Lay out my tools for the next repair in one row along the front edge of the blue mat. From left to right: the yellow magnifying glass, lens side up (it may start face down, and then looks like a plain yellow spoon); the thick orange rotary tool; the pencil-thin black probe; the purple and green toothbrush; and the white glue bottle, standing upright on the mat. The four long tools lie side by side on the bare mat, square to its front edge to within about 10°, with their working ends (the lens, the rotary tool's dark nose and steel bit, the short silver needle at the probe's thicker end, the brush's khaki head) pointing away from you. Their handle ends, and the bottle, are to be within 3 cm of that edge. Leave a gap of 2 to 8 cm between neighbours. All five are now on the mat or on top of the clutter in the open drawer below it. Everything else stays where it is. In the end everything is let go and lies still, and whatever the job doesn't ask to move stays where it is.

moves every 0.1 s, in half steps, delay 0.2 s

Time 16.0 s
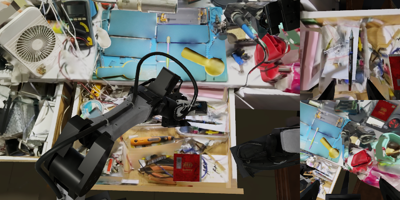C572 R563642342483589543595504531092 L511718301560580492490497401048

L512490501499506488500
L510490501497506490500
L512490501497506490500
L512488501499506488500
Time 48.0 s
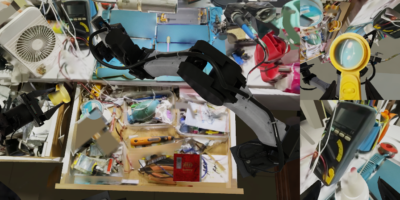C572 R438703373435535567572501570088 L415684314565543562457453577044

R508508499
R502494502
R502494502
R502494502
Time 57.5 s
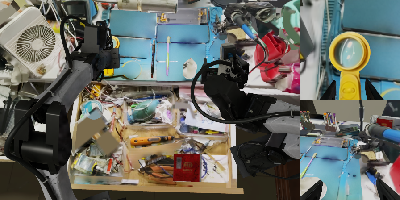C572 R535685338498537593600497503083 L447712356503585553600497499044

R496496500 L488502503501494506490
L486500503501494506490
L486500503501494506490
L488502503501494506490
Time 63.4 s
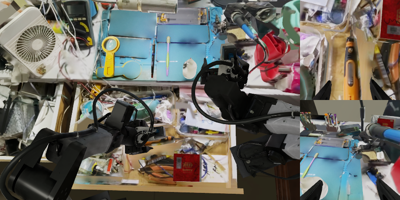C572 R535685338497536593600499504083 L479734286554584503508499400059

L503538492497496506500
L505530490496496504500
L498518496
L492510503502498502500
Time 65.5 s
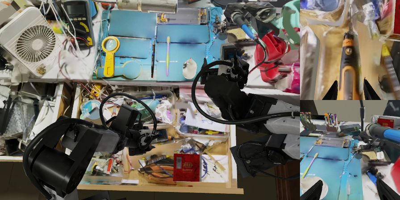C572 R535685338497536593600499504083 L480742286554584503509498400036

L500500502500498502467
L500500502500498502467
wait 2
L516462522506498503490
L530426541510496501490
L521376550509488495490
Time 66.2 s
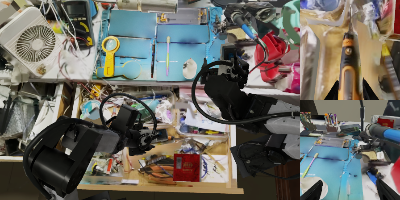C572 R535685338497536593600499504083 L480742286553584503509497400034

L514334558512480483490
L501320570509454475490
L488326581501432470490
L475350602495412473490
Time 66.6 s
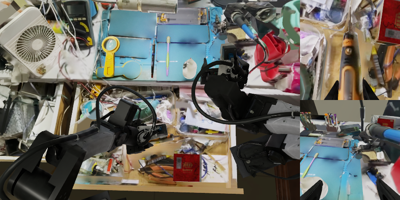C572 R535685338497536593600499504083 L479728286551586503516494401034

L470368618492402475490
L470396634488398477490
L468418637482396478490
L467434647482396478490
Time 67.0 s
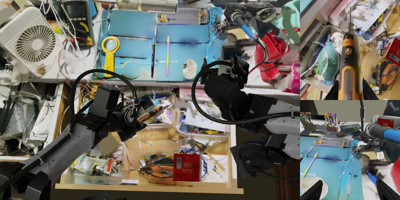C572 R535685338497536593600499504083 L474709300554581522554488416035

L466452651480396480490
L470464658485404486490
L475466666493414493490
L479472665502426500490
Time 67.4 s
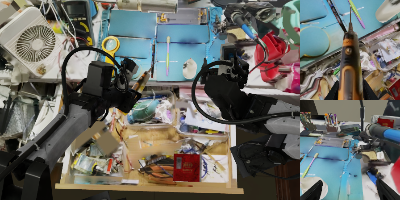C572 R535685338497536593600499504083 L470703321545580539585475454035

L480476661507434507490
L478486634509448509490
L482490613511458507490
L489490585514472503490
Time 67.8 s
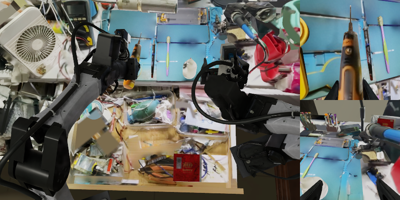C572 R535685338497536593600499504083 L469704345529583548596475486035

L495486570516480502490
L499506532510492501490
L500526504502500502490
L498522496
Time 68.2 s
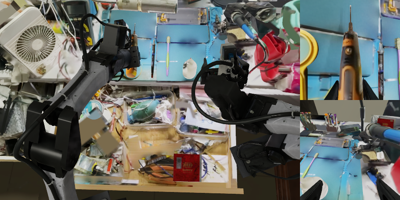C572 R535685338497536593600499504083 L468709355520583552597477498035

L497520492
L498502502
L498494502504502502490
L498494502
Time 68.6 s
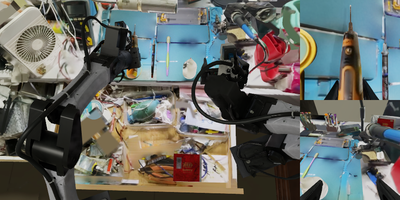C572 R535685338497536593600499504083 L468711355520583553597477498035

L498496502
L498496502
L498496502
L498496502
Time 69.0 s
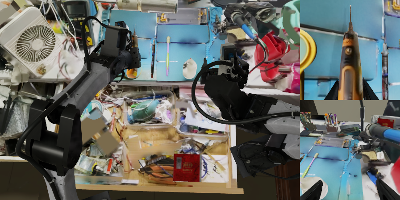C572 R535685338497536593600499504083 L468711355520582553597477498035

L498496502
L498496502
L498496502
L498496500
L498496500
L498496500
L500496500
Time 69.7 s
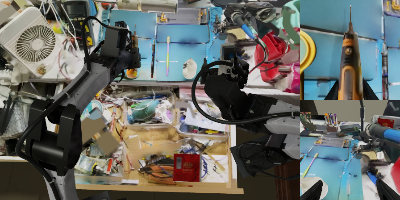C572 R535685338497536593600499504083 L468711355521582553597478497035

L500496500
L498496500502498500522
L498496500502498500522
L498496500500500500519
L498494500
L496494500
L496494500
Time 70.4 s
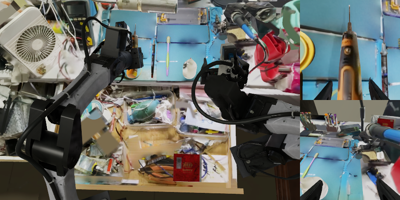C572 R535685338497536593600499504083 L468711355521582554597477496055

L496494500
L496494500
L488464497502492502500
L479434492504484504500
L490412461504486504500
L508394441508490501500
L506394418514490497500
L504406404517490496500
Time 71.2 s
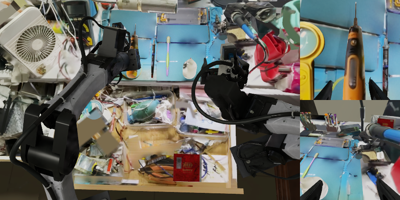C572 R535685338497536593600499504083 L465706350517584552598481500055

L495426393517488496500
L491438393516488498500
L515440417521492496500
L536436445524498496500
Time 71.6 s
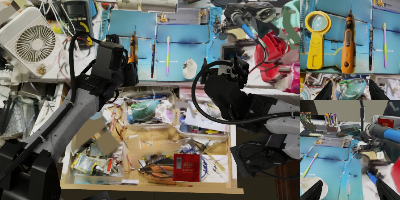C572 R535685338497536593600499504083 L465694332516581557598480501055

L548466481522500498500
L550500499516500502500
L541520510514502503500
L537530516514504505500
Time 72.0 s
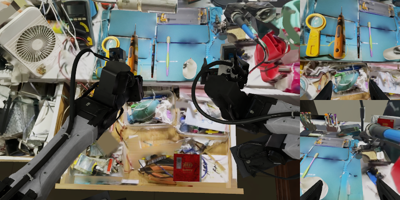C572 R535685338497536593600499504083 L472687324519573566598479496055

L521530510508502505500
L512522503
L500514504500498502500
L495510508498498498500
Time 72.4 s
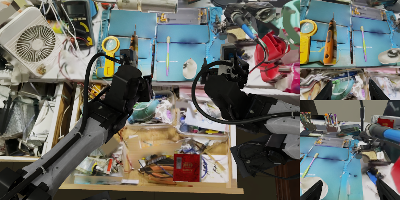C572 R535685338497536593600499504083 L477689326520568570598480492055

L495512506
L500512504
L500512504
L500510504
L500510504
L500510502
L500510502
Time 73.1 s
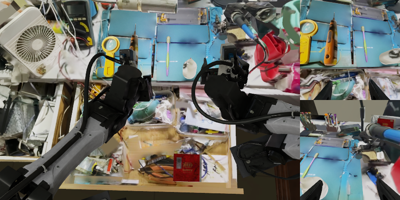C572 R535685338497536593600499504083 L477690326519568571598480492055

L502510502
L502508502
L502508504
L502508504
L502508504
L502508502
L502508502
L502506502
L502504502
L502504502
L500504502
hold
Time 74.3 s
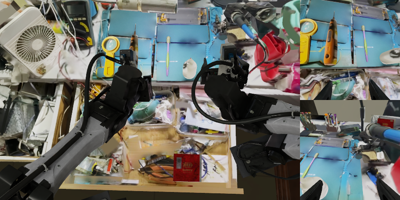C572 R535685338497536593600499504083 L477690326519568570598480492055

hold
hold
hold
hold
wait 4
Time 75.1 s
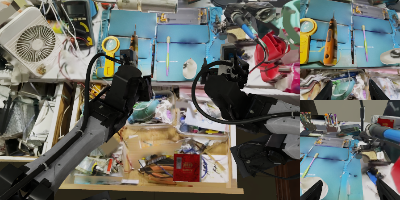C572 R535685338497536593600499504083 L477691327520568570598480492055

hold
hold
hold
hold
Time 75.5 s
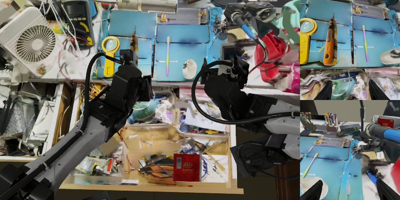C572 R535685338497536593600499504083 L477691327520568570598480492055

hold
